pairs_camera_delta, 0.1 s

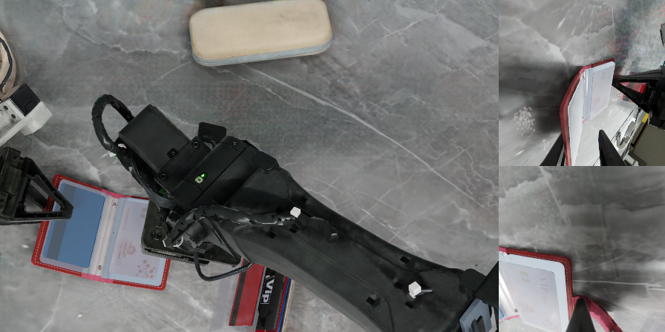R -76 87 754, -25 31 92, 96 22 19, 0. L -214 48 722, 68 36 63, 71 -14 -69, 31. Camera 752, 0 -35 -94

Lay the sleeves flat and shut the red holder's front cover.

R: position x=+0 y=+2 z=+2 rotation rx=-0.3 ry=+0.3 rz=-0.1 grip=+1 | L: position x=+1 y=+2 z=+1 rotation rx=-0.4 ry=+0.1 rz=-0.1 grip=+1
